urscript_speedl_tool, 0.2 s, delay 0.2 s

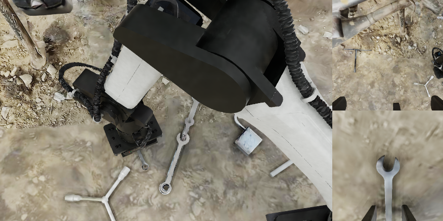R -45 685 237, 3 100 0, 91 -2 42, 29. L -364 189 220, -6 88 47, 99 0 13, 94. Camera 698, 3 90 43, 100 -3 0

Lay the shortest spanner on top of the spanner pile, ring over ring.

speedl(in_tool([0.005, -0.001, -0.030, 0.03, 0.03, -0.01]), a=5) # right
rq_move(255) # right
speedl(in_tool([0.000, 0.000, 0.000, 0.00, 0.00, 0.00]), a=5) # left
rq_move(0) # left
